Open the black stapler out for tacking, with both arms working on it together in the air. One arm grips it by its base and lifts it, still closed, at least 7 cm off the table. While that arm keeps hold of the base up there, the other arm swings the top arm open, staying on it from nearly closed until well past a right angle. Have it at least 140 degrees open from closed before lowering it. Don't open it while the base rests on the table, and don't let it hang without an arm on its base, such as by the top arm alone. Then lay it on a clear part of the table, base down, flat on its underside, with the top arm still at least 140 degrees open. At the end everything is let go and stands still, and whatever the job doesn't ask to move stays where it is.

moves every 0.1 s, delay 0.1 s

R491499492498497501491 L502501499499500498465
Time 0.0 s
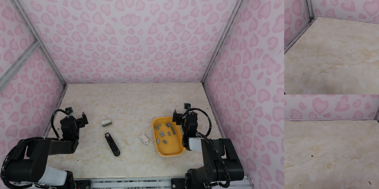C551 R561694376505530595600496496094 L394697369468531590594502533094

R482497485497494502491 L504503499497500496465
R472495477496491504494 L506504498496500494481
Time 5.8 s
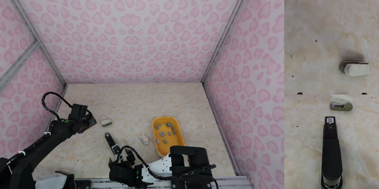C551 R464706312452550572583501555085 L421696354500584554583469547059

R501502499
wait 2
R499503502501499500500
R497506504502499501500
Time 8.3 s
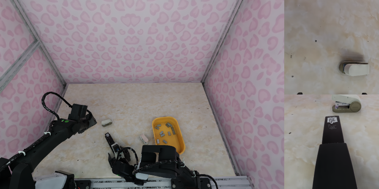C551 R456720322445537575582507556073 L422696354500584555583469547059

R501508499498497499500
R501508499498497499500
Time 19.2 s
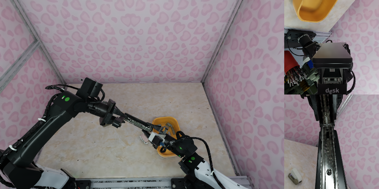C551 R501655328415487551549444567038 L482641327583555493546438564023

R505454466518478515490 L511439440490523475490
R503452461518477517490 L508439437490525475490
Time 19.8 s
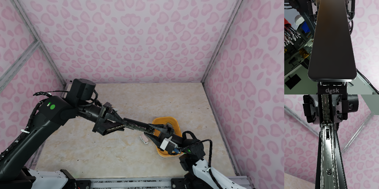C551 R502640317410463523543437565038 L484621307591530471542433561023

R500481479505491508490 L502480475494515489490
R499485482503492507490 L501485480496512492490
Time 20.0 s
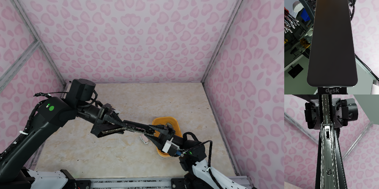C551 R502637314411459518543436564038 L485617303590525464542432560023

R499487484503493506490 L500488484496511493490
R499488486502493505490 L500490486497510494490
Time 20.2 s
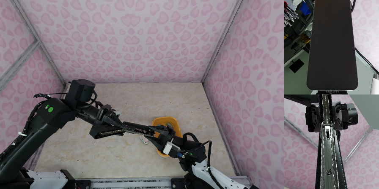C551 R502636312411456516543436564038 L485615300589522461543432559023

R500489486501493505490 L500490487497509494490
R500489486501493505490 L500491487497508494490
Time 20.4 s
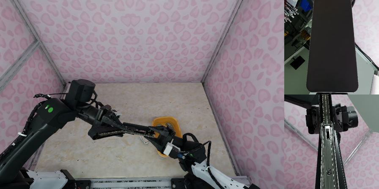C551 R502635311412455514543436563038 L484614299589520459543431559023

R500490487501493504490 L500492489497507495490
R500492489500494504490 L500494492498506496490
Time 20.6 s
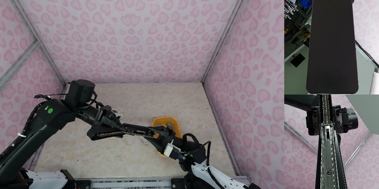C551 R502634310412454512543435563038 L484614298588518457543431559023

R500493491500495503490 L500495495498506496490
R500493491500495503490 L500496495499506496490
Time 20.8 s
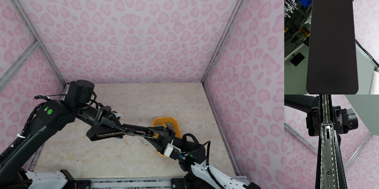C551 R501634310412454512543436564038 L484613297588518457543432559023

R500493492500495503490 L500496495499506496490
R501493492500495503490 L500496496499506496490
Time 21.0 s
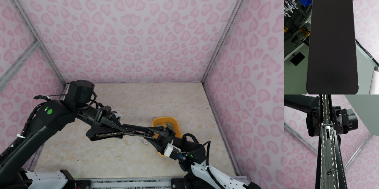C551 R501634310412453512543436563038 L484613297588518456543432559023

R501494493500496502490 L500497497499505497490
R501495494499496502490 L500498498499504498490
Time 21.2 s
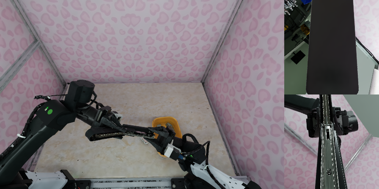C551 R501634309413452511543435563038 L484612296588516454543431559023

R500496495498497501490
R500497496498497501490
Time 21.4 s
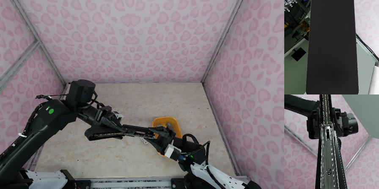C551 R502633309413452510543435563038 L484612296587514452544431558023

R500498497498497501490
R500499499498498500490 L501502502
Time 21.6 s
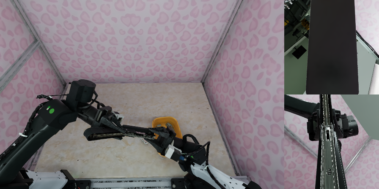C551 R502633308413451509543435563038 L484612296586513451544431558023

R500499499498498500490 L501502502
L501502502
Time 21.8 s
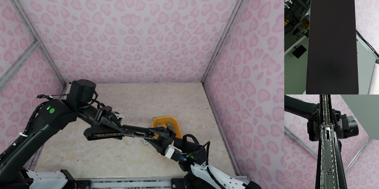C551 R502633308413451509543435563038 L484611295586513451544431558023

L501502502
L501502502
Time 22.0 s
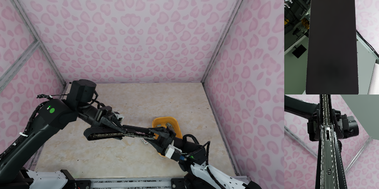C551 R502633308413451509543436564038 L484611295586513450544432558023

L501502502
L501502502502498500536
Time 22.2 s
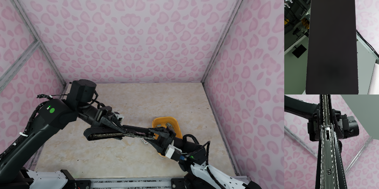C551 R502633308413451509542436564038 L484612295586513450544432558023

L501502502502498500536
L501501502501498500529
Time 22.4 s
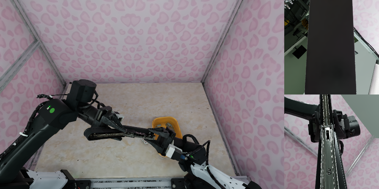C551 R502632307413451507540439569038 L484612296586514451544431557043

R499501505505506499490
R498505508506507498490 L499498498
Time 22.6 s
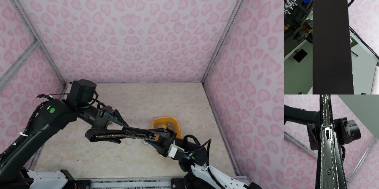C551 R502631306414450505539441571038 L485613297587516453543430557058

R498506508506508498490 L498496497
R498505507506507498490 L498495496
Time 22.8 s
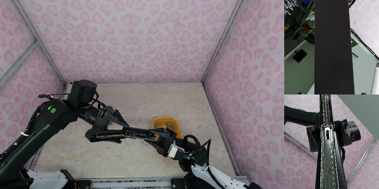C551 R502631306414450505539441571038 L485613297587516453543430557058

R500503505506507499490 L493496505499499499536
R499503506504506499490 L490499515499496499536
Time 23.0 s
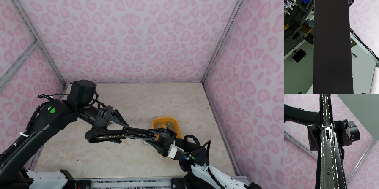C551 R502631306414450505540439569038 L485613297587515453543430558067

R500503505503505499490 L485503528501492499518
R500503505501504499490 L483505536503489499500
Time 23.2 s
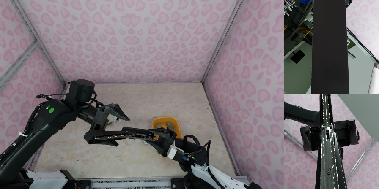C551 R502631306413450506540437566038 L483613300589515456541430559093

R500501504 L485506533503490499500
R500501503 L484506533504490499500
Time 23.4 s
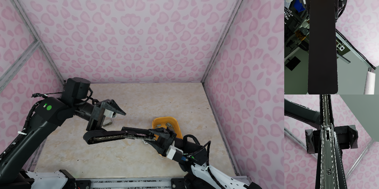C551 R502632306413451506541436565038 L480614306592516464536429561093

R500501503 L481506534505489498500
L479507539505488499500
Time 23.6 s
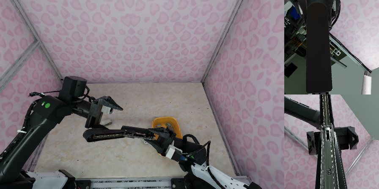C551 R502632307413451508542436565038 L478615311594516470532427561093

L486506527503492499500
R502501498 L485508526503493499500
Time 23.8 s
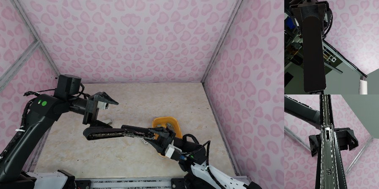C551 R501633308413452509542437565038 L474616317596517479527425561093

R503503497499500500490 L481507528505491499500
R504505497 L475510536506488499500
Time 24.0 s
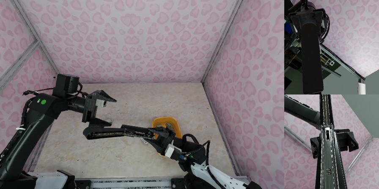C551 R501633308413452509542437565038 L472616321597517483524424560093

R503505497 L482509527503492499500
R498512501496501497490 L481511525503493500500
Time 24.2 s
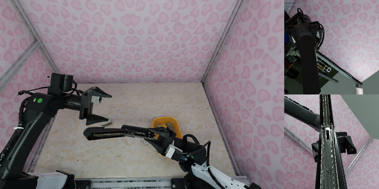C551 R502632308413451509542437565038 L468617326598517492519421559093

R494517504494503495490 L478511528504492500500
R491522507493504494490 L472512534505489500500
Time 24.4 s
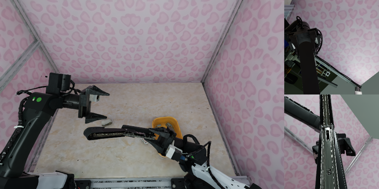C551 R502632308413452510543437565038 L465618330598518496517420558093

R491521506494503495490 L479509524504492499500
R487526509493505493490 L479509522505493500500
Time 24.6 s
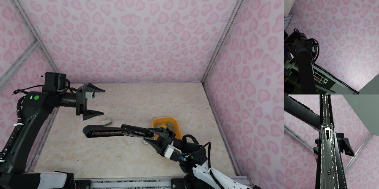C551 R501633308413453513543438565038 L460620335598518504513419557093

R485529510492507492490 L475510525507492500500
R481533511491509491490 L468510531509489500500
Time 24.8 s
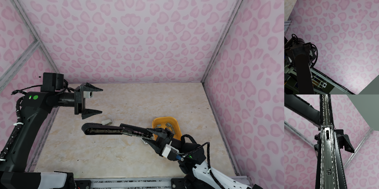C551 R499636309412456516543439566038 L457621338598518509511417555093

R486528510493507492490 L476509523506492500500
R488528509494508492490 L476511522506493501500
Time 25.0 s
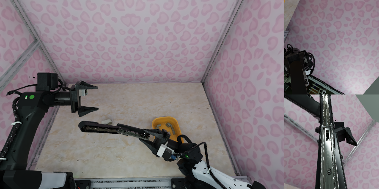C551 R496640311411461521543440568038 L452622342597519517507415552093

R489528508494509492490 L473511524508492501500
R486527503495509493490 L465514529509489502500
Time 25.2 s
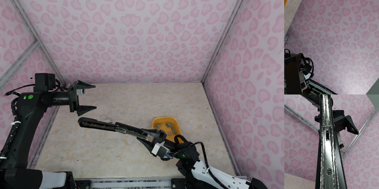C551 R494645313410467528543442569038 L449623345596519521506414550093

R490520501497506494490 L474512523507492501500
R493520501498507495490 L474512521508493503500
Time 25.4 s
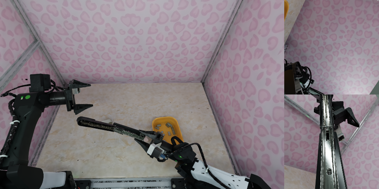C551 R491649314410473534543443569038 L443625349594519528503412547093

R495517500498507496490 L470514523509492504500
R492517497498507496490 L462517527510489505500
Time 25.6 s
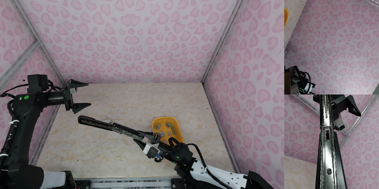C551 R490654316411478540545443569038 L440626351593519532503410544093

R494510495500503498490 L471515521507492504500
R496510495500504498490 L472517520507492505500
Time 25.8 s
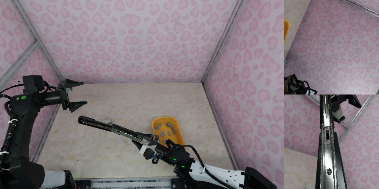C551 R488658316412484544545443569038 L434628354590519539502409541093

R496509495499505499490 L469519521509491506500
R494511492498505499490 L461524524510489508500
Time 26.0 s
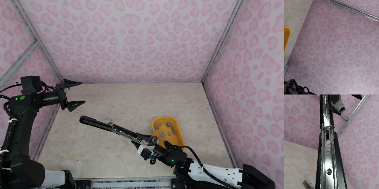C551 R488662317414489549546442567038 L431629356589519542502407538093

R493514492498506498490 L459527525510488510500
R495515493498508498490 L460528524511489511500
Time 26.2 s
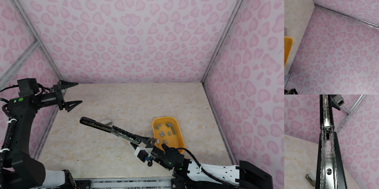C551 R486666316415494553546442567038 L425633359585520549502406535093

R497514493498508499490 L462529523511489512500
R498513493497508500490 L464533523511489513500
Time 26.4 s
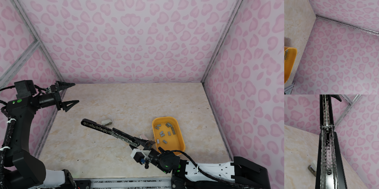C551 R485671315418501558546440566038 L419636362581522554505405531093

R499512493497509501490 L466536523511489515500
R499509493496509503490 L468535522511490515500
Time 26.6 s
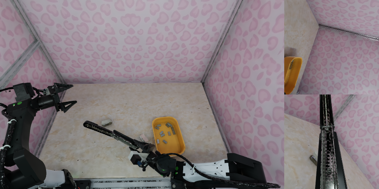C551 R485677315422507562545438564038 L414641364577523559508404528093

R499510492495509503490 L473537522511491517500
R499510491495511505490 L477540522511491518500
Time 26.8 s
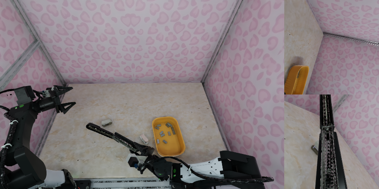C551 R485682314427513567545436562038 L411647366573526564512404525093

R498510491494511505490 L481541521510492518500
R498512491494511505490 L489542520509493519500
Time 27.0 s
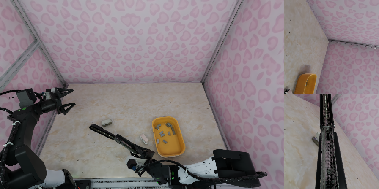C551 R486687312432517571545434560038 L408654368568529567518404522093

R498510492493512506490 L496541519510494519500
R497513491493512506490 L504543519510495520500
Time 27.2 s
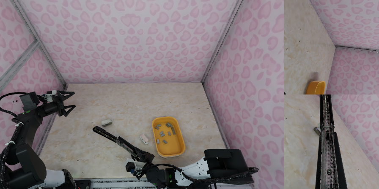C551 R487691311437521575546433558038 L407661370564532570524405521093

R497508493494508506490 L501528515508496515500
R500516492494508504490 L495510514508496512500
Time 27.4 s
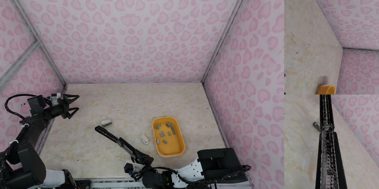C551 R486694310442522578549433556038 L410669371561535571530407521093

R502523491494509502490 L490498512508497508500
R499527492492510506490 L492499509506498506500
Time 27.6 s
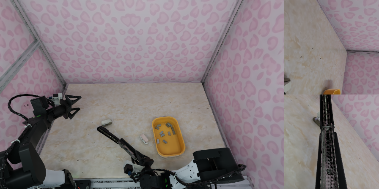C551 R487697309445524580551434555038 L410670372558536573534408519093

R499528495490510511490 L495501506504499505500
R500522500487511518490 L495502505503499504500
